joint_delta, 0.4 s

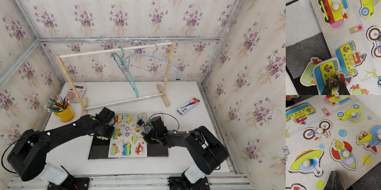R joints 33 91 30 13 -16 -17, 273 -73 26, 39 59 -71, 83 -55 0, 0. L joints -37 88 53 -37 -5 -16, 265 130 61, 30 -10 -95, -32 -95 0, 12. Camera -134 -65 875, 65 -1 -76, -1 -100 1

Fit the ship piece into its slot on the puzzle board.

R501504495481508501500 L443553537534458408495
